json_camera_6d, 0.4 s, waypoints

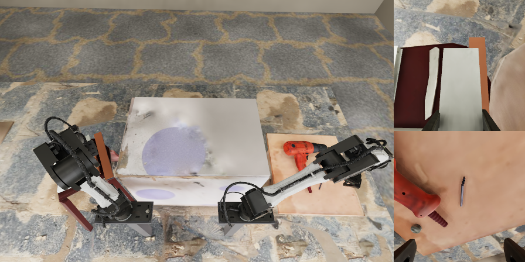R 613 209 956, -8 52 85, 85 49 -21, 93. L -489 81 956, -28 -6 96, 90 -36 24, 40. Camera 1007, 2 -55 -84
{"right": {"position": [0.613, 0.209, 0.956], "rotation": [0.527, -0.703, 0.478, 0.846, 0.489, -0.213], "gripper": 0.093}, "left": {"position": [-0.489, 0.081, 0.956], "rotation": [-0.328, -0.932, -0.153, 0.903, -0.357, 0.241], "gripper": 0.040}}

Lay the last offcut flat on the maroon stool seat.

{"right": {"position": [0.613, 0.208, 0.956], "rotation": [0.527, -0.703, 0.477, 0.846, 0.490, -0.213], "gripper": 0.094}, "left": {"position": [-0.549, 0.087, 0.965], "rotation": [-0.296, -0.929, -0.221, 0.909, -0.346, 0.234], "gripper": 0.000}}
